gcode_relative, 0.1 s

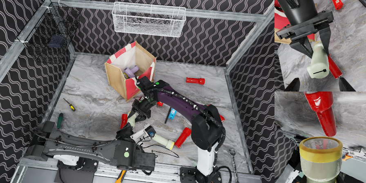R 214 60 138, -43 56 -71, -32 -83 -46, 35. L 135 52 203, 80 -1 -60, -48 -60 -64, 57. Camera -85 20 884, 53 4 -85, 11 -99 2

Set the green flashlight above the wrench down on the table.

T1 G91 G1 X0.0 Y0.0 Z0.0 A0.0 B0.0 C0.0 S11.7
T2 G91 G1 X2.5 Y-1.0 Z-2.4 A-0.1 B0.0 C-0.2 S57.4
